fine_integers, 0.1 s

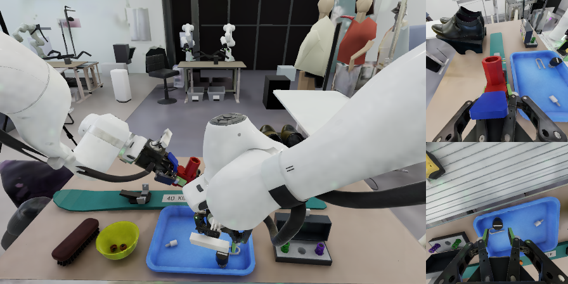R 302 -19 85, 1 0 -100, 26 97 1, 48. L 548 108 108, 4 -81 -59, -100 -5 0, 45. Camera -99 1 590, 88 1 -47, 1 -100 0
30199,-1862,8479,4056,31090,67,4848,54752,10783,10753,16998,-16258,8670,4522

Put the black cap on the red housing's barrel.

30264,-1843,8504,4111,31155,-4,4785,54753,10790,10760,16997,-16258,8668,497
